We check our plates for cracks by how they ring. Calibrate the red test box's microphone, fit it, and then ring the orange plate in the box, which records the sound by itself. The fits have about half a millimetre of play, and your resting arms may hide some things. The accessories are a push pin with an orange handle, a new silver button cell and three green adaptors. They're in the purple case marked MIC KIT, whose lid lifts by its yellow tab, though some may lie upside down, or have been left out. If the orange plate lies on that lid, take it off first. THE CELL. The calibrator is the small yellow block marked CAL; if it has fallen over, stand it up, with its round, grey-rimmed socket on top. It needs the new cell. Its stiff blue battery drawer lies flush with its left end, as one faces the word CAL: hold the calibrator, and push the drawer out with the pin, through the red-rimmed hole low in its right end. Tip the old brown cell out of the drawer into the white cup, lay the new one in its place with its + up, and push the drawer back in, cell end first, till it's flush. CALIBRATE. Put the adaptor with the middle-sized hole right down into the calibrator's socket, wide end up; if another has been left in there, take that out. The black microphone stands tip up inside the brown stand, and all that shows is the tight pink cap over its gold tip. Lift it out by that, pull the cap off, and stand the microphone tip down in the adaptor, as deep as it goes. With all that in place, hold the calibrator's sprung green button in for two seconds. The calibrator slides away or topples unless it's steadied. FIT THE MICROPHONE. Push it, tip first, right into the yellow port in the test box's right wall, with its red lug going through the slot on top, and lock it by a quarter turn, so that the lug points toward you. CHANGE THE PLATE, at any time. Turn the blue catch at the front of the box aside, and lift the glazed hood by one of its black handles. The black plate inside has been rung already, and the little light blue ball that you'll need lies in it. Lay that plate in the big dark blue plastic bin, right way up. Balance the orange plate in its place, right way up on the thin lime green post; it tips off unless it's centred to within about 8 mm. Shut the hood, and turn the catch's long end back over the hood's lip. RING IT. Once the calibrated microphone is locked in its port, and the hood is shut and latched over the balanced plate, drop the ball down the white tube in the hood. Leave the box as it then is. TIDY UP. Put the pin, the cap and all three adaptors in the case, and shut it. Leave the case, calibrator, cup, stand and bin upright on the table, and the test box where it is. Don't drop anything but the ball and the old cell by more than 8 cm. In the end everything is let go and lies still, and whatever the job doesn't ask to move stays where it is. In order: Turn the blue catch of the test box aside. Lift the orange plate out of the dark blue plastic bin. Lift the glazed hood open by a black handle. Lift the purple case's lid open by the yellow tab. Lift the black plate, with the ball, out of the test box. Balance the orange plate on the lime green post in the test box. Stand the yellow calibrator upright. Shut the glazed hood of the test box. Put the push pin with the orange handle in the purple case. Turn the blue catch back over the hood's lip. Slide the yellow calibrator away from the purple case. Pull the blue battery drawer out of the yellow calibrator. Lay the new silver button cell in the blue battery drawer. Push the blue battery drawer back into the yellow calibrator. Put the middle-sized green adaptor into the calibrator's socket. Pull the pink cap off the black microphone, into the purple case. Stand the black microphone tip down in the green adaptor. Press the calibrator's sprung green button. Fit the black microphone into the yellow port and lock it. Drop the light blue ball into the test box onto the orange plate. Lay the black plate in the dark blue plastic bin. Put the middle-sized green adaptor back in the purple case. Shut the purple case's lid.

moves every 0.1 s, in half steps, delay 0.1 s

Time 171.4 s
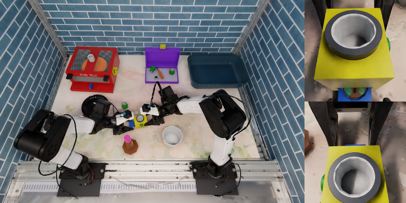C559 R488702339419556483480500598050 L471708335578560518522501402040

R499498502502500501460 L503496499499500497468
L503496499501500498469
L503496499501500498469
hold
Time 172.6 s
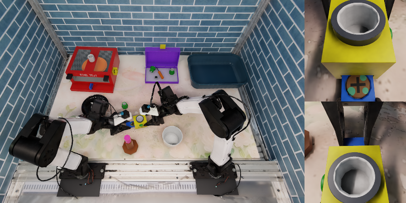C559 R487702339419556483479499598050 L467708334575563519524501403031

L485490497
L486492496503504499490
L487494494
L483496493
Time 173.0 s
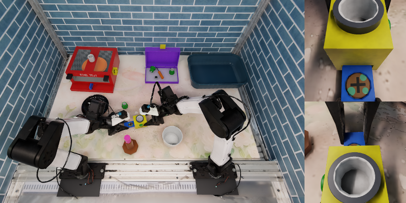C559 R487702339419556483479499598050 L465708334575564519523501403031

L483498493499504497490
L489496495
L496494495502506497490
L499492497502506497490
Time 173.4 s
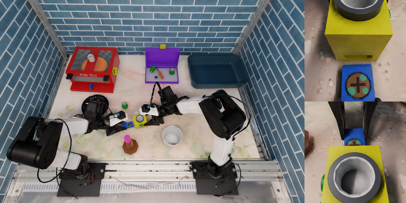C559 R487702339419556483479499598050 L463708333574564518524501403031

L498492499
L498492499
L499492502
L501492503
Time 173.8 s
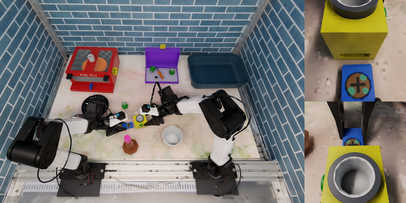C559 R487702339419556483479499598050 L463708333575564517522501402031

L501492503
L502494504
L501494506
L501494506
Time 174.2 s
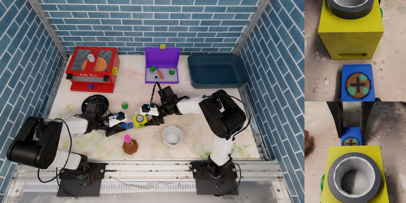C559 R487702339419556483479499598050 L463708332576563516521500402031

L501494506
L499496504
hold
hold
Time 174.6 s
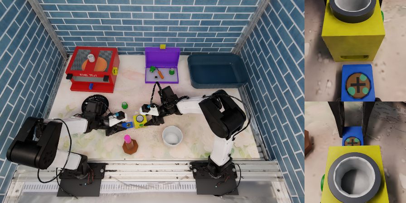C559 R487702339419556483479499598050 L463707333576563517521501402031

hold
hold
R500500500500500500527 L497470498
R500500500500500500527 L492440497
R500500500500500500525 L491416496499500497490
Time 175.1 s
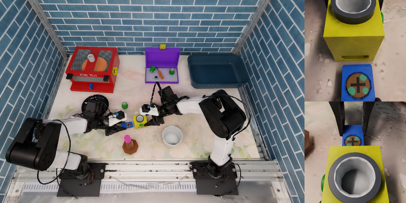C559 R487702338418555483479500598075 L462703334576562518521503402031

L492438490
L494452470483504501490
L493454457477506502490
L494434455478508500490
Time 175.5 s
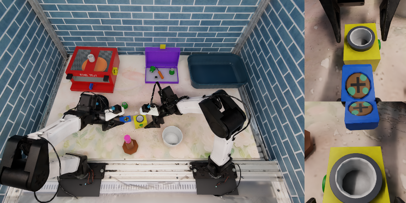C559 R487702338418555483479500598076 L461691334577561518521503402031

R529474510 L497408450478510497490
R559450520503502502500 L501396441472512496490
R566446546503514499496 L521416435462516496490
R554448564504522498500 L540438433453518495490
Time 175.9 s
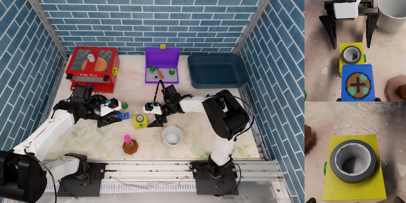C559 R495699342418556486484501599075 L462672331579560513517499401031

R534466558502520497500 L546470437452518497490
R528484566500526493495 L560494449448518495490
R530492578497534491495 L573504462451516494490
R528496578498534489500 L568508473459514492490
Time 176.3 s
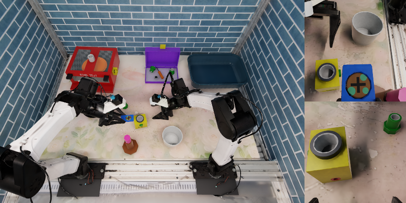C559 R500696351418557495496502600069 L471668323581558491504479402031

R529500584498536489495 L574510482462512492490
R528508585496536488495 L579512490466512490490
R527512583496536488500 L579512492468512491490
R530512589496538488494 L584514493469512489490
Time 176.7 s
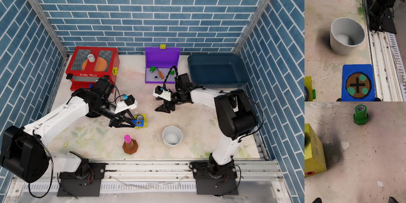C559 R505695361420560507512505599065 L482671320581553474495462408031

R532508590496540488494 L586514492469512489490
R530504589498538489500 L584512493472512488490
R528504588499540487500 L586514492469514489490
R526504587499542487500 L589514492467514488490
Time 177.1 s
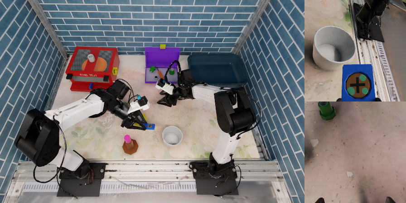C559 R509696371425564518529508595059 L493674318580545461487449415031

R523504582498538489500 L582512492469514489490
R518504581498540489500 L583514487469516489490
R515504582498542489500 L585514487467516488490
R512504573498540489500 L581512486470516487490
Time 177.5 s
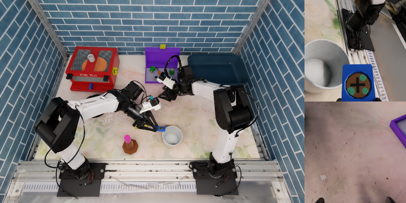C559 R512696381432568528545509589059 L506677317578535449478438424031

R503504572499542487494 L582516485466516490490
R498502573497546486494 L586512485464518489490
R494502563499540487500 L574508489471514490490
R493504562496544488500 L547504490481510492490
